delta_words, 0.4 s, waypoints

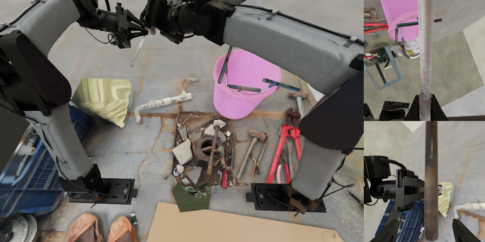R -94 239 456, -68 37 63, 66 68 32, 72. L -142 290 520, 89 39 24, -9 -37 92, 15. Camera 863, -4 88 47, 100 4 0

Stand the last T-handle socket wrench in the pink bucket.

R left 12 down 9 away 13 tipaway 0 open 1 L right 6 up 20 near 4 tipaway 2 cw 2 tipright 3 close 15
